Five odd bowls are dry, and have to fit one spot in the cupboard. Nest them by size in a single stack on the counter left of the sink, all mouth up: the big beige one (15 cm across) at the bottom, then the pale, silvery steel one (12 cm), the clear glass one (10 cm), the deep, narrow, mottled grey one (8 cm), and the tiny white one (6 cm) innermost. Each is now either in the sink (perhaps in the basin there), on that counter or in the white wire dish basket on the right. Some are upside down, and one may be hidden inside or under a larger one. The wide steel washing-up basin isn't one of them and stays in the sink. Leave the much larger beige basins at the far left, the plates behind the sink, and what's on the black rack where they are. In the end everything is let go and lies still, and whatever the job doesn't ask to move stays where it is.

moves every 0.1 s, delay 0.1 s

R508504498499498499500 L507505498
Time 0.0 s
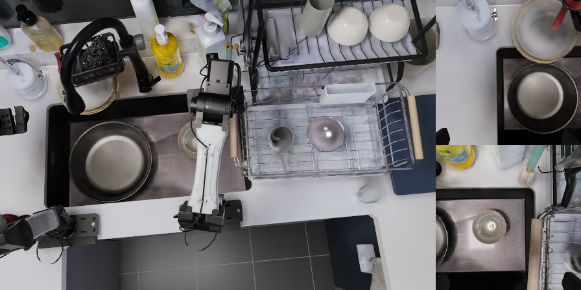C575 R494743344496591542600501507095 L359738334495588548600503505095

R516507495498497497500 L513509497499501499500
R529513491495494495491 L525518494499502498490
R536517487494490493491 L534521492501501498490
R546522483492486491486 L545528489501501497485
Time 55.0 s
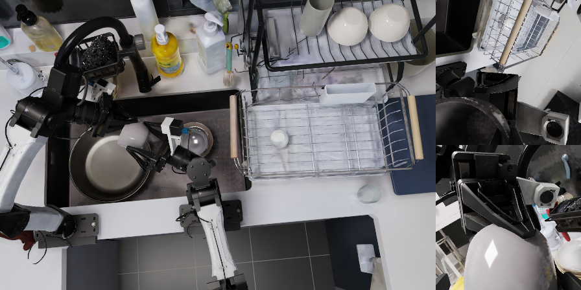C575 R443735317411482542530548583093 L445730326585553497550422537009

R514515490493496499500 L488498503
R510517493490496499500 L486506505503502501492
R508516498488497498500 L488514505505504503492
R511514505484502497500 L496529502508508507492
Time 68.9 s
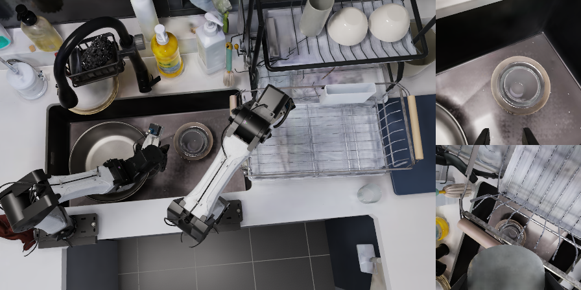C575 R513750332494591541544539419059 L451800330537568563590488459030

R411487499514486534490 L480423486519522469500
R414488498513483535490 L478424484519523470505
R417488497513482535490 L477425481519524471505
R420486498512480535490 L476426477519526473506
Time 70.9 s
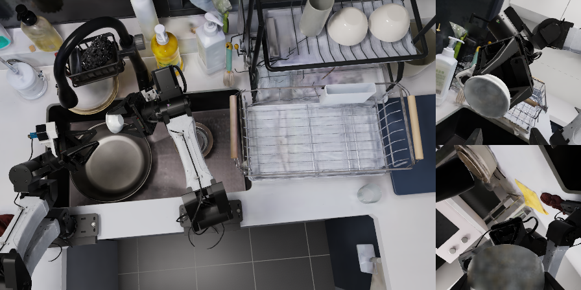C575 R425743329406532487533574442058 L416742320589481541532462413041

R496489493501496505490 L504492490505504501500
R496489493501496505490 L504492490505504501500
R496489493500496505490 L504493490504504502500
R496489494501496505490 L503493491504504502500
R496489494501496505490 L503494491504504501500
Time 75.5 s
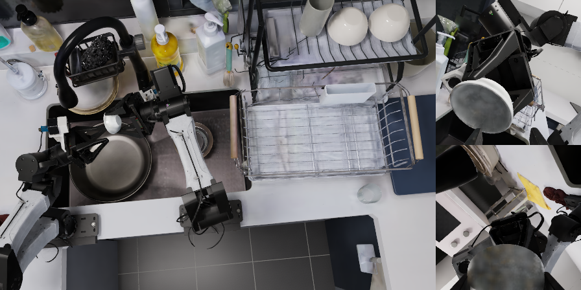C575 R425741328405528484532575442058 L423741321592483536528463411041

R500497498 L501492497504501500500
R500497499 L501496497
R500497499 L501498497
R500497499 L501498497
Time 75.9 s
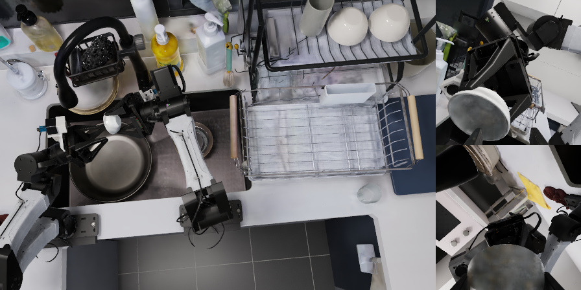C575 R425741328405528484532576443058 L423739321592482535528465410041

R500497499 L501498497
R500497499 L501499497
R500498499 L501499497
L501499497
L501499497
L501499497
L501499498
hold
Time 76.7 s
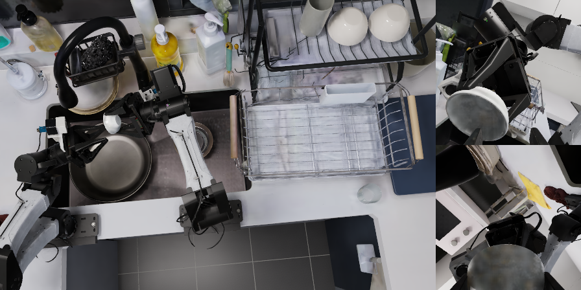C575 R425741328405528484532576443058 L423739321592482535527466410041

hold
hold
L503499501
L506499502
L508498504
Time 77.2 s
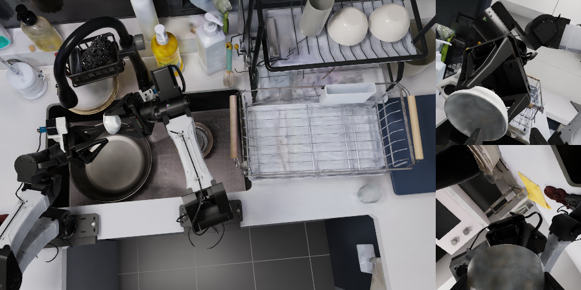C575 R425740328405528484532576443058 L423739320592481534527467409041

L508499507
L508500510498497500500
L507502511497497500500
L504503510497497500500
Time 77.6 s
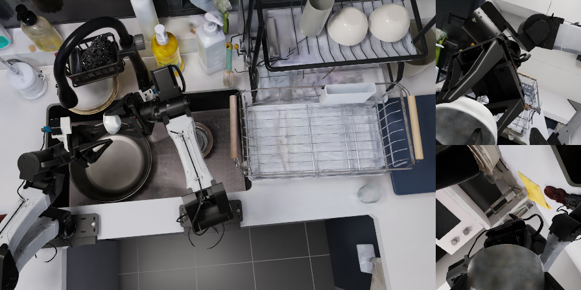C575 R425740328405528484532576443058 L427737320593481531524469408041

L501504509497497500500
L499503507497497500460
L499503506497497500460
L499503505497498500481
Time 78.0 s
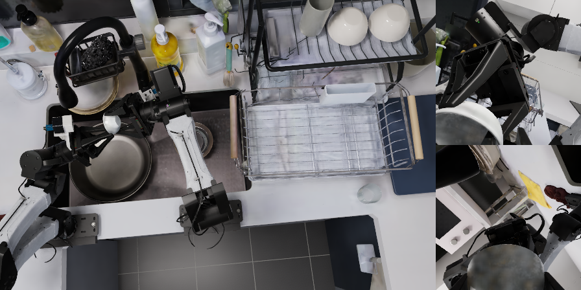C575 R425740327405527483532576443058 L427737322592481534526468409012

R500503503 L501502502
R500503503 L501502501
R500503503 L501502501
R500503503 L501502501
R500503503 L501502501
R500503503 L501502501
R500503503 L501502501
R500503503 L501502501
R500502502 L501502501
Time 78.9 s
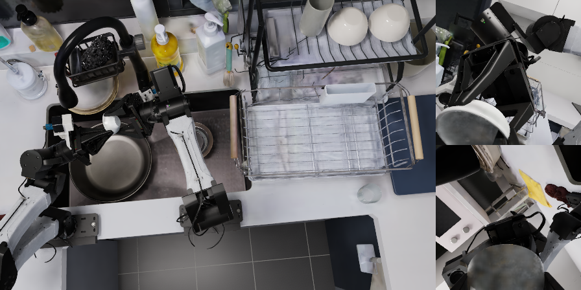C575 R424740327405527483531576444058 L427738322592481535527467410005

R500502502
R500502502
R500502501
R500502501
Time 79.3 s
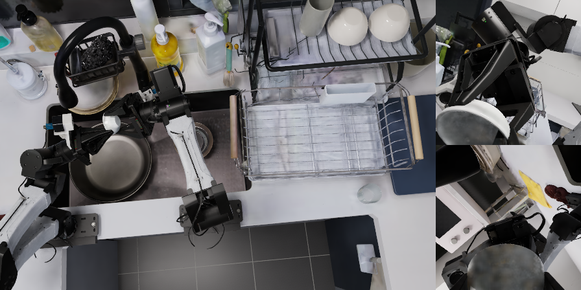C575 R425740327405527483532576444058 L427738323592481535528467410005

R500502501
hold
hold
R500501501499500500524
R500501500500500500524
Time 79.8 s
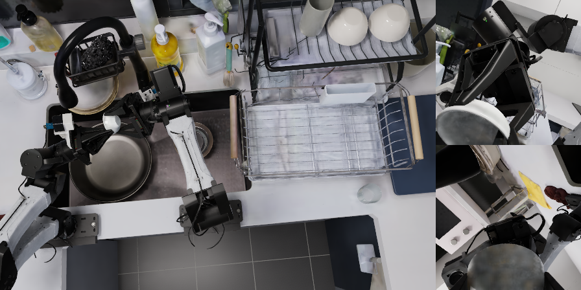C575 R425740327405527484532576444059 L427738323592482535528466410005

R500501500499500500522
L498498500
L497497501
L497497501
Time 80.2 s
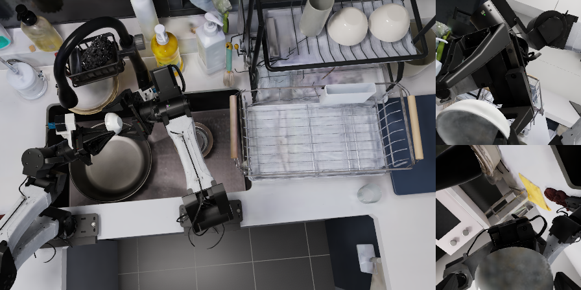C575 R424740328405528485532577444081 L428739322593483534526465410005

R505499499 L497497500
R509498500 L498497500
R513496500 L498497500
R516493501 L497497501
R519491499 L497497501
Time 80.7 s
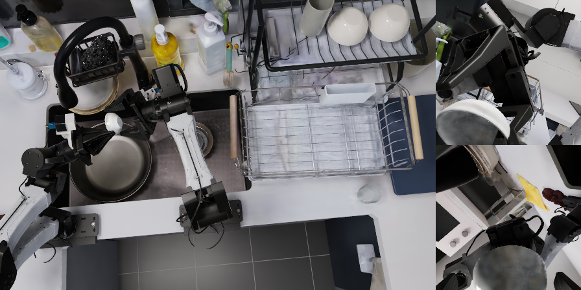C575 R426740329406529485533576444081 L428739322593483534526465410005

R521491498499498502500 L497497500
R527496495502497497500 L499503499502500503497
R532501492505497491500 L501509499503501506497
R534510488510497483494 L504520497504503512497
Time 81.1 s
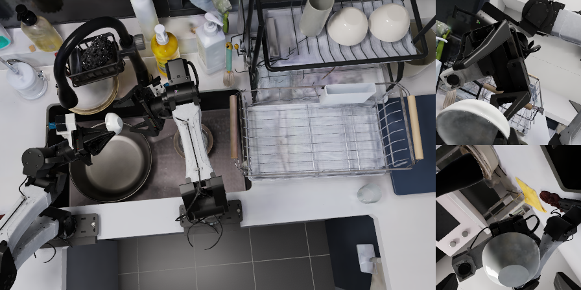C575 R433739331406532486534577446081 L428740322593484533526465410005

R533519484513496476494 L506528496505505516497
R532525482515496472492 L509541494506507522497
R533525483517497469500 L512551492506509527497
R535524485519498468493 L514560490506511531497
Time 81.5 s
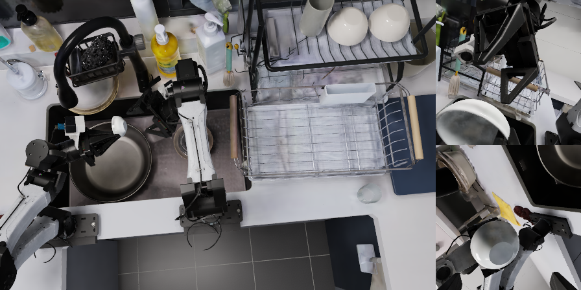C575 R442745329416553489552574457073 L431747322596498529527473408005

R536526487518498467495 L514567490505512534497
R538528491518498467492 L513572491505512535497
R539527494518497466494 L512573491506512536497
R542522499520496467494 L510572492507512536497
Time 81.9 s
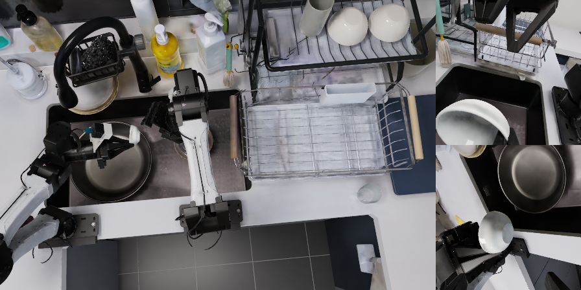C575 R452751325436577502573561471065 L437764319595527516520485403004

R545516503521495467500 L509569494508512536497
R549510507521494468500 L508566497509512535497
R551506510521492468500 L508563500510512535497
R554501513521491468500 L508560503511512534497
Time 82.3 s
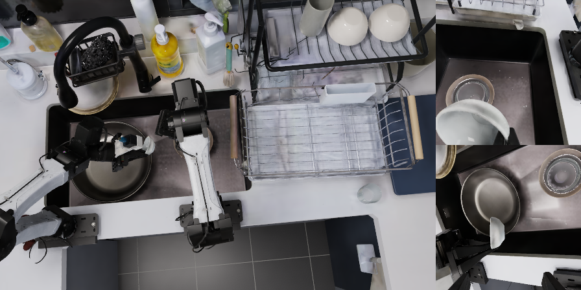C575 R463755326462591517590541485061 L443784316582557504508496400004

R556496515522490469500 L509558506511513534497
R553492516520490472500 L510555510511513533497
R549490516518490475500 L510554513510513533497
R537491513513490480500 L511551517511514532497
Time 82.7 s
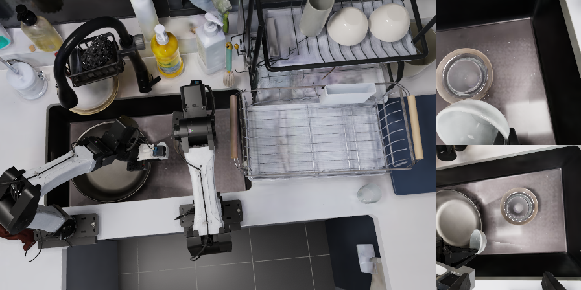C575 R478753330485593535599517499061 L450801317559581499491505401004

R529493511510492484500 L511548520510515532497
R517496506506494490500 L514542527510518531497
R510498503504496494500 L516537533510520530497
R506499500502498496500 L516535537510521529497
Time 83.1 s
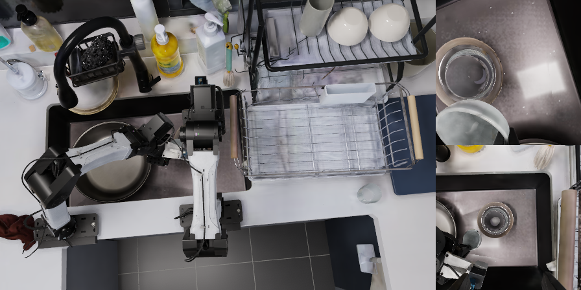C575 R486751333494590543600503507061 L460814325535594501471512405004

R505501499501499497500 L514536537508522529497
R505501499 L505539528506519527497
R504501499 L498542520503516524497
R504501499 L486539506500511519497
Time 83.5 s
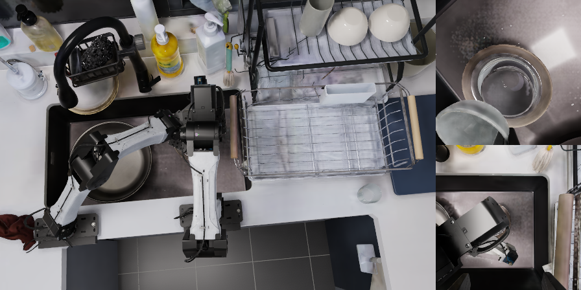C575 R486751334495590543600501509061 L473824339517598509450516415004

R504501498 L482534499498506515497
R504501498 L482523495498503510497
R504501498 L486513496498501507497
R504501498 L490508496498501505497
